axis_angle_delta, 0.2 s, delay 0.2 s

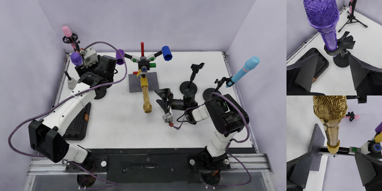R 328 -59 117, 23 96 -18, 10 16 98, 88. L 367 277 292, 69 65 -31, 67 -74 -7, 69. Camera -157 12 948, 51 1 -86, -1 -100 -1

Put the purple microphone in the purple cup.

right position: 0.0 0.0 0.0; gripper: 8.8
left position: 0.2 0.3 -0.4; rotation: 0.22 -0.09 0.97 1.6; gripper: 7.0
